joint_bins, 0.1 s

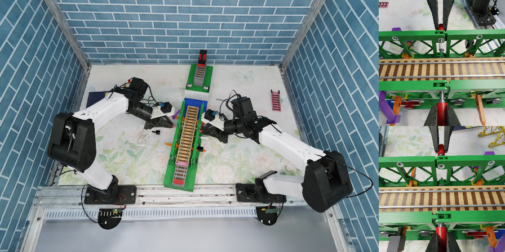R joints 26 68 39 -19 -41 -37, 221 -74 156, 15 81 -56, 98 -20 -2, 11. L joints -19 93 64 -48 55 75, 249 71 160, -15 -81 -57, -98 19 -1, 11. Camera -171 13 890, 49 -3 -87, -1 -100 2

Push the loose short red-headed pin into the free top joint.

128 128 128 128 128 128 0 128 128 128 128 128 128 0
